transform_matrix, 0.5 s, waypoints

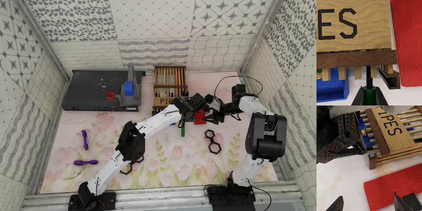R 360 -242 108, 24 72 -65, 94 -33 -1, 67. L 378 -136 70, 48 -7 -88, -13 -99 1, 17. Camera -138 5 928, 57 -1 -82, -5 -100 -2
right matrix: 0.218 0.945 0.244 0.360 0.607 -0.327 0.724 -0.242 0.764 -0.010 -0.645 0.108; gripper: 0.067
left matrix: 0.870 -0.130 0.476 0.378 -0.107 -0.991 -0.075 -0.136 0.482 0.014 -0.876 0.070; gripper: 0.017

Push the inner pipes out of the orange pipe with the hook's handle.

right gripper: 0.068
left matrix: 0.867 -0.026 0.498 0.376 0.198 -0.899 -0.392 -0.153 0.458 0.438 -0.774 0.078; gripper: 0.000
